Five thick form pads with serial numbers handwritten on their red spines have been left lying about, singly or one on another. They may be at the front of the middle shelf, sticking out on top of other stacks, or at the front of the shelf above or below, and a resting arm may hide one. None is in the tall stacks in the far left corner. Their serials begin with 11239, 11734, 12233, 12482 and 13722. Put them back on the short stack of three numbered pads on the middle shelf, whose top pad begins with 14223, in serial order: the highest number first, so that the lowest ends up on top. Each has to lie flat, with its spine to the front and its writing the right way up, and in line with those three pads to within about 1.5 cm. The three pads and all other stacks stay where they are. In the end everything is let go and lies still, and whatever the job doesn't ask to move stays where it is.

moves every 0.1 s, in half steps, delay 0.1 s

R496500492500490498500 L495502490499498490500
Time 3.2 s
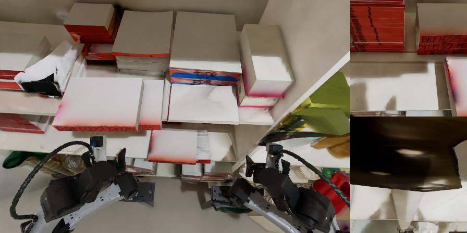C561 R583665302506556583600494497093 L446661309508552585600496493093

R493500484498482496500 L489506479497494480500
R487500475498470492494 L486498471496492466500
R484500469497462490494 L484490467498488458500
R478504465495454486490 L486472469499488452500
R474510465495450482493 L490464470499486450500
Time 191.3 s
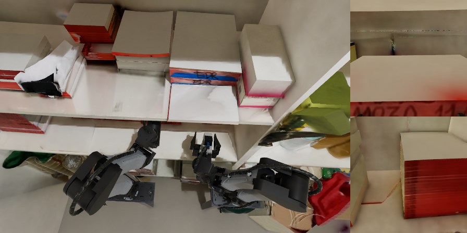C561 R539686335513509599599498487082 L485656363507481598600500493077

L496514498
L496514498
L496514498
L496512500
L496508500
L496506500
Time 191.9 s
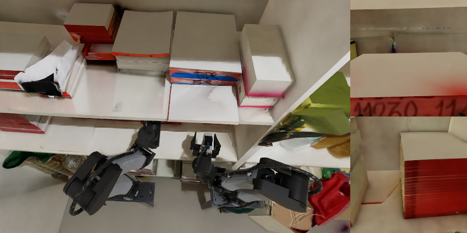C561 R539686335513509599599498487082 L485657363507482598600501493077

L498506500
L498504502
hold
hold
hold
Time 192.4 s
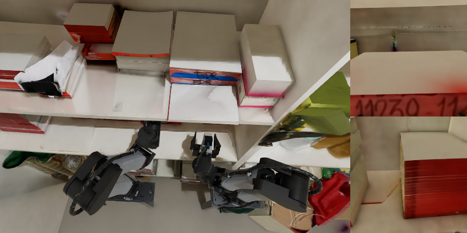C561 R539686335513509599599498487082 L485657363506482598600501494077

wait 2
L495504474498498500500
L489510449496498502500
L471518447488498501500
L458524462482500499500
L447528485474498499500
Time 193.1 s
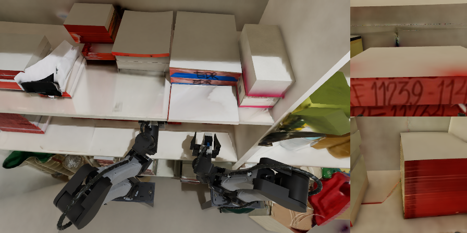C561 R539686335513509599599498487082 L480657356505484599600500495077

L448540495466500502500
L456552492460504504500
L461552488456506502500
L463542480456508500505
L461536474456508498505
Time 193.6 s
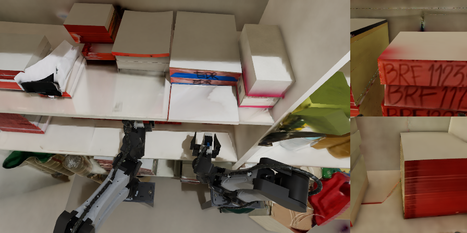C561 R539686335513509599599498487082 L466661353498500600600499502079

L464536466458508498500
L470540462458508498500
L482534457462508498500
L484526457466508498500
L490516458472508498500
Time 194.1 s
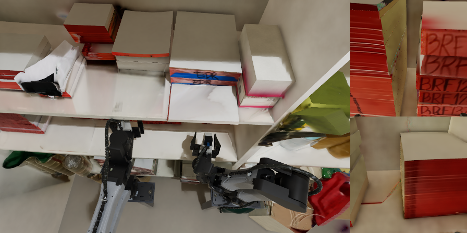C561 R539686335513509599599498487082 L456666346496522597600500504081

L492510462478506499500
L502502472486508501500
L503496476490508501500
L499490478494506500500
L499482482498504500500
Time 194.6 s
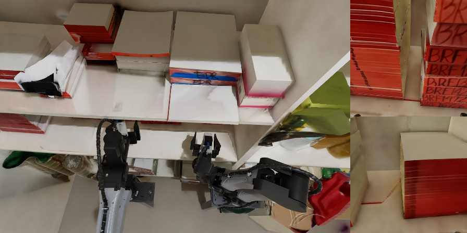C561 R539686335513509599599498487082 L453671341495535593600500505081

L501478484500506500500
L503478484498504500500
L501476488
L503478488502504502500
L499480490502502500500
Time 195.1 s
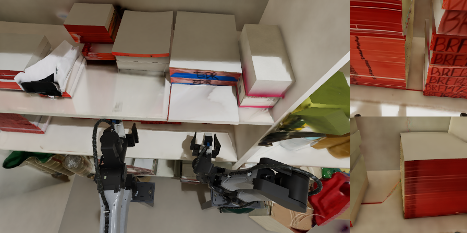C561 R539686335513509599599498487082 L452672338495540591600499505081

L500478492
L502474496506504502500
L506472498508504502500
L506470500508504502500
L506468500510504501500
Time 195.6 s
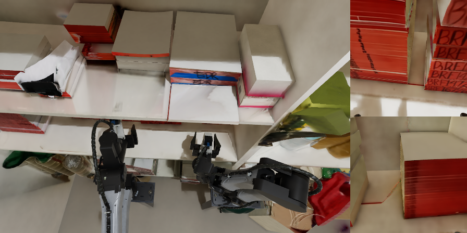C561 R539686335513509599599498487082 L451673337495543590600499506081

L506468500510504501500
L506472502510504501500
L504482502506502502500
L502490502
L500492502
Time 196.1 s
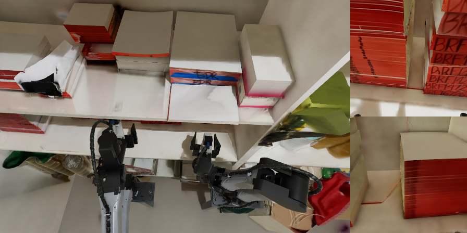C561 R539686335513509599599498487082 L451669337496540592600499505081

L500494502
hold
hold
hold
hold
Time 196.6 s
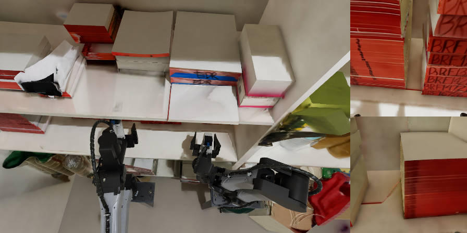C561 R539686335513509599599498487082 L452669337496539592600499504081

hold
hold
hold
hold
hold
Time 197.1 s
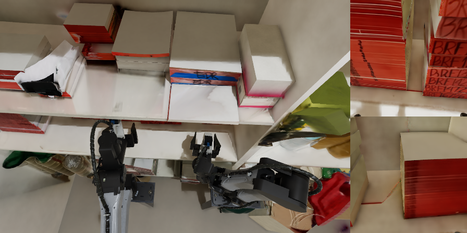C561 R539686335513509599599498487082 L452669337496539592600500505081

hold
hold
hold
hold
hold
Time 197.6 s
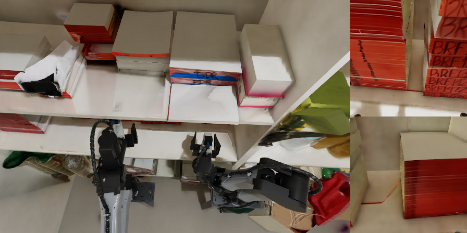C561 R539686335513509599599498487082 L452669337496539592600500505081

hold
hold
hold
hold
hold
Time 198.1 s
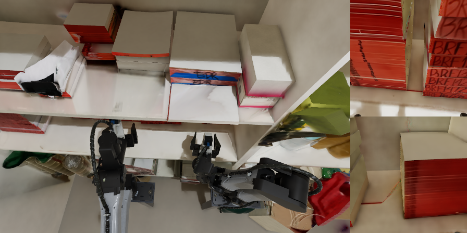C561 R539686335513509599599498487082 L452669337496539592600500505081

done
